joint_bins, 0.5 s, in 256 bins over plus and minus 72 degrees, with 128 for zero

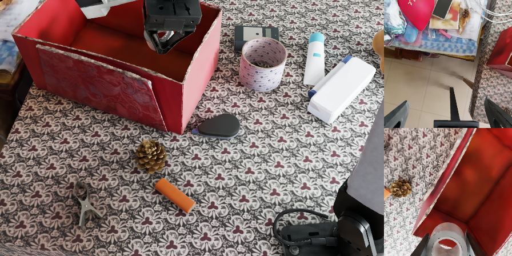R joints 42 97 91 -70 -3 -53, 260 -63 172, 13 21 -97, 99 7 15, 40. L joints 12 76 98 -84 5 11, 270 356 302, 48 1 -88, 1 -100 -1, 92. Camera -170 -71 555, 58 -5 -82, -9 -100 0

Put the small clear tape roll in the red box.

124 147 109 178 131 159 0 128 128 128 128 128 128 255
